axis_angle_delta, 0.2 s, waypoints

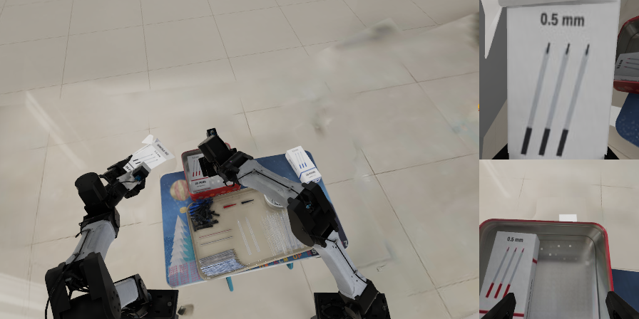R 451 104 106, 64 22 -73, 34 -94 1, 84. L 369 347 191, 93 -28 -24, -36 -57 -74, 62. Camera -124 13 966, 56 1 -83, 2 -100 0

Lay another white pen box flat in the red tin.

right position: 0.1 -6.6 1.2; rotation: 0.61 -0.75 -0.25 1.2; gripper: 9.4
left position: 0.5 -0.4 0.2; rotation: 0.40 -0.66 -0.64 17.9; gripper: 2.1
